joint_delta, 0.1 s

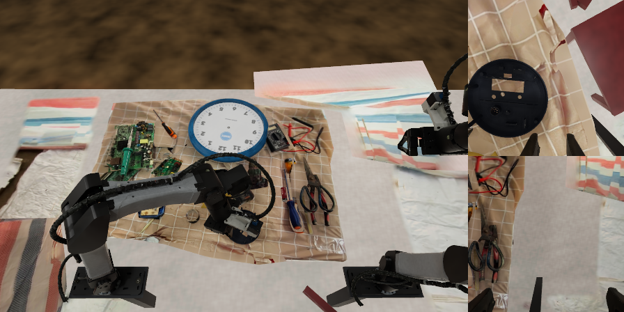R joints -12 76 98 -84 -5 -12, 270 -440 312, 47 0 -88, 3 -100 2, 93. L joints -63 105 81 -57 18 52, 121 46 100, -21 -27 -94, -88 46 7, 24. Camera -146 42 876, 56 -1 -83, 0 -100 1

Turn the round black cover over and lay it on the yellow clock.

L493498456588522510501
